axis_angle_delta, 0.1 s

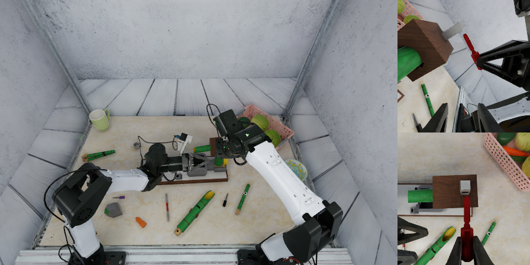R 319 -170 259, 52 3 -86, 5 -100 0, 13. L 301 -91 213, 11 -99 -1, -51 -6 86, 38. Camera -127 -64 881, 65 0 -76, -1 -100 0

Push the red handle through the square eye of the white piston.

right position: 0.0 0.1 -0.8; rotation: -0.41 0.87 0.26 2.4; gripper: 0.0
left position: 0.0 0.0 0.0; gripper: 3.8
